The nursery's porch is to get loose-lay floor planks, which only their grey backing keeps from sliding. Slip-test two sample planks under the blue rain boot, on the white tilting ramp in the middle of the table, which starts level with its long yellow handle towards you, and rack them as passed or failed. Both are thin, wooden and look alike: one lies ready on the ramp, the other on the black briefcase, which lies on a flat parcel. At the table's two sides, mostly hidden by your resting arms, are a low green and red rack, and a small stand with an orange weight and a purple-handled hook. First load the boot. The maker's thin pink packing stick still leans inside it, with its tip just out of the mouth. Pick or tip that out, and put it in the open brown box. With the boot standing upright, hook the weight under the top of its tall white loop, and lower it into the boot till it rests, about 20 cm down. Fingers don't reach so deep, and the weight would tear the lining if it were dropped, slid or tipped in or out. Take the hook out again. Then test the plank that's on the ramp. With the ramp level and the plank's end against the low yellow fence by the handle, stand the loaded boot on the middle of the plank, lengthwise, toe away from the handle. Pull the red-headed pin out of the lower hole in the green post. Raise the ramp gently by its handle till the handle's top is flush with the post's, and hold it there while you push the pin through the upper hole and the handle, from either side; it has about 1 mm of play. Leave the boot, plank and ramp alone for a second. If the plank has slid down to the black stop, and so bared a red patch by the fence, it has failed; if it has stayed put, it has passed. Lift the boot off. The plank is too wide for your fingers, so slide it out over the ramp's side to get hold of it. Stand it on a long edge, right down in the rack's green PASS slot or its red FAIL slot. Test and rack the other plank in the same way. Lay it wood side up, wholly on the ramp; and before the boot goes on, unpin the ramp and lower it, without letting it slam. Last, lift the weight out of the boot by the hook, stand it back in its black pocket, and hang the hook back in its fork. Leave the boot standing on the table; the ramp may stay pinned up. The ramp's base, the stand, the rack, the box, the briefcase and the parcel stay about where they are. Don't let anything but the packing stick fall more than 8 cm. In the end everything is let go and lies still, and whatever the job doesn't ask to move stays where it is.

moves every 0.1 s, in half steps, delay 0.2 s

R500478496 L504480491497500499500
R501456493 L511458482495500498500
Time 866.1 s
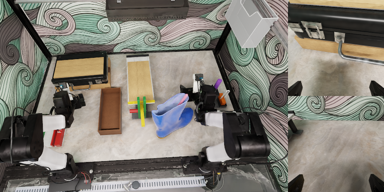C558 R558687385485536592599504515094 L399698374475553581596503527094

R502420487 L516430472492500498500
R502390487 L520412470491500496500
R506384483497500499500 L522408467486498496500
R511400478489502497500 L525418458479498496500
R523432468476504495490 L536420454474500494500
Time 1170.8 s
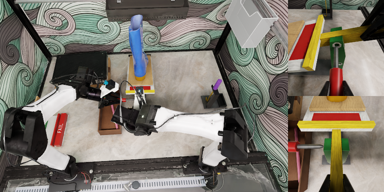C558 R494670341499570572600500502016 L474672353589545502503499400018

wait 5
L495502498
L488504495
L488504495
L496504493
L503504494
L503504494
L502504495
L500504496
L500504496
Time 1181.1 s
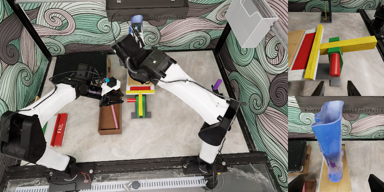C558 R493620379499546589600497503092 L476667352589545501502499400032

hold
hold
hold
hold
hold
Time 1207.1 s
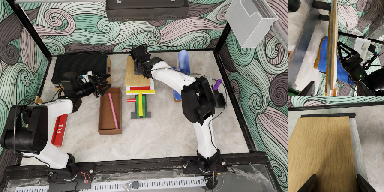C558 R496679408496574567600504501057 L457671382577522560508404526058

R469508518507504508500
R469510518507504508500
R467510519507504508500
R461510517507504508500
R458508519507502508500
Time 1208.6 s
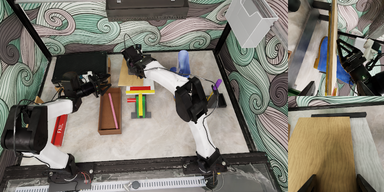C558 R491679408498574567600503500057 L457671382577522560508404526058

R478508517508500509500
R478510517508500509500
R492508518507500508500
R504506519507500508500
R514506520507500508500
R526504517507500508500
R525502516504500507500
R521502513
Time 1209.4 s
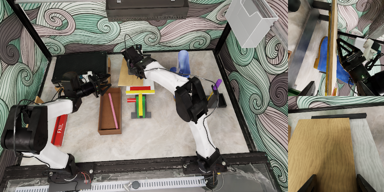C558 R490680408497573568600505500057 L457671382577522560508404526058

R522480515
R525458520
R534428511
R540400505
R551384476509504500500
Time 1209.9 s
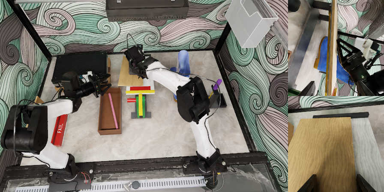C558 R491679408493575566600507502057 L457671382577522560508404526058

R562368447513506502500
R556376457516506505500
R556382457522506506500
R547402457522504506500
R551422444520502503500
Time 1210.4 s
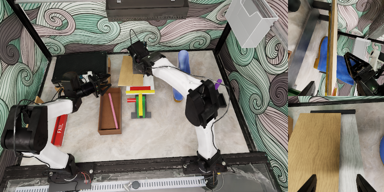C558 R497668399494577563600505503057 L457671382577522560508404526058

R540424468521504504500
R542418469526502506495
R547420464528498505495
R556426448527496503500
R542420472529498507500
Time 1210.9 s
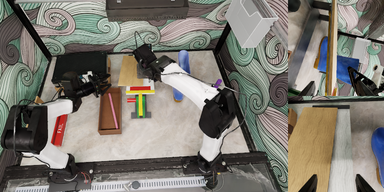C558 R503663385492578563600504508053 L457671382577522560508404526058

R538416474533498509500
R540426468532496507500
R548434450531494506500
R539430471529498507500
R540426473530498508493
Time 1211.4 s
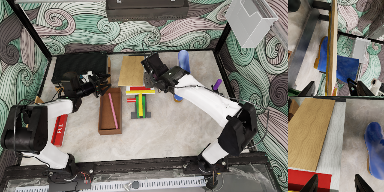C558 R509660373488575565599502515053 L457671382577522560508404526058

R541432467530498508493
R551442448528494505500
R540440466529498507500
R548438471526500506500
R557448468524502502500
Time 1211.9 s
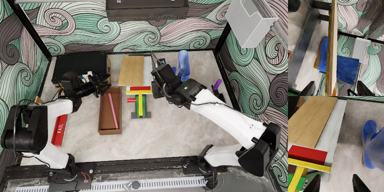C558 R516654360481570569597503525046 L457671382577522560508404526058

R571454455522502502500
R558454469522504502500
R567454476520508503500
R575464478516510500500
R593470473513512499500
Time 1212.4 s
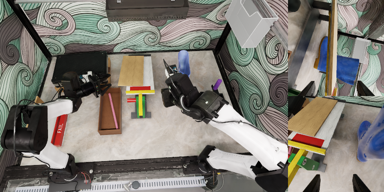C558 R523650351477567571596502529046 L457671382577522560508404526058

R575468483514512501500
R577470491513514502495
R582478495507516501495
R598480495505518502500
R573478495508514502500
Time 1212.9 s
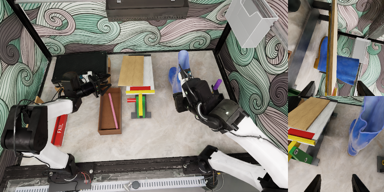C558 R535648345480566573597500526043 L457671382577522560508404526058

R571476496510510501500
R574480502507510501500
R573482507507512501500
R572482510508510498500
R570480513509504500500
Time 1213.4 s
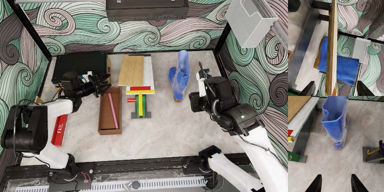C558 R552648344489569571599501514042 L457671382577522560508404526058

R556474514512504498500
R555478524512502498500
R552482535511496496500
R567482540511502496500
R565484550515500494500
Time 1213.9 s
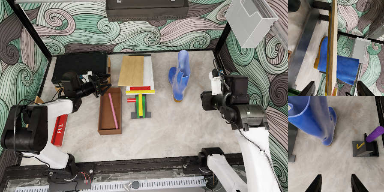C558 R564651345493573568600502508042 L457671382577522560508404526058

R563480559518496492500
R571478568520496491500
R557472555522498490500
R551474554525496488500
R551472549527496487500
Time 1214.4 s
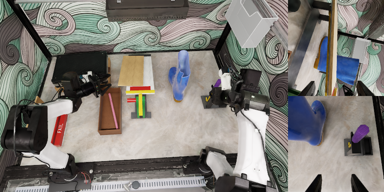C558 R576658352493579561600506504042 L457671382577522560508404526058

R555476549528498489500
R555486545522500490500
R544484537521500488500
R532484532521500488500
R526486529521502488500
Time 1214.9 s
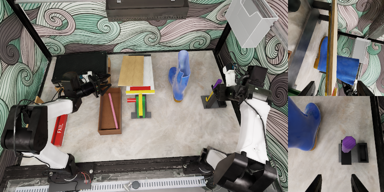C558 R583662359491578562600506507042 L457671382577522560508404526058

R526488526519504489500
R526488526517504490500
R526486526517504490500
R525486525517504490500
R524486523517504490500
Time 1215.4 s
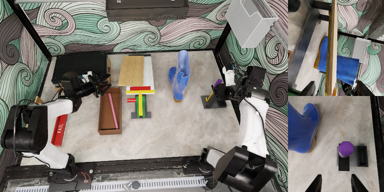C558 R584665362490577563600506508042 L457671382577522560508404526058

R525482520517506490500
R524476518517506490500
R523474517517506490500
R522474515517506490500
R521474513516506491500
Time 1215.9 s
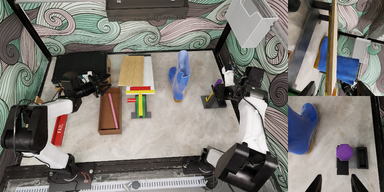C558 R585666363491577564600505508042 L457671382577522560508404526058

R521474513516506491500
R520474511516504491500
R516478507511504491500
R511484503508504493500
R507492501
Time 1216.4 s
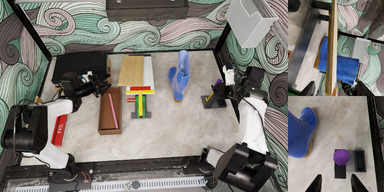C558 R586664365493573568600502508042 L457671382577522560508404526058

R504498500
R503502498
R502504499
hold
hold
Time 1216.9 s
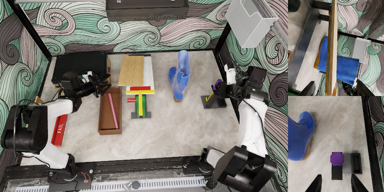C558 R587663365495572569600500507042 L457671382577522560508404526058

hold
hold
R500518512 L516504512
R499532523 L534506524
R501542534 L552510539
R499542539 L557502553504496500500
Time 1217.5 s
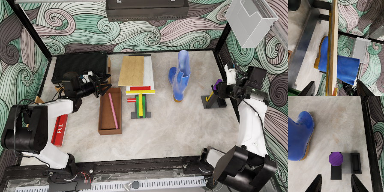C558 R587665366496572569600500506042 L459673382577523559508404527058

R499534542 L549492558506492499500
R499526542 L543490556506490499500
R500514532 L535488554506490499500
R498506522 L533492550505492497500
R498498513 L519490538505494497500
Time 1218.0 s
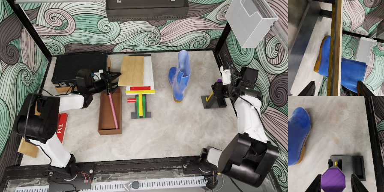C558 R587672371495574568600500506042 L470676389578525558510404528058

R496500509 L508490526505494497500
R497502506 L500484516505494497481
R496502505 L500482516505494497481
R496504505499498503460 L499484514503496498470
R497504502499498503460 L501482513503496498480
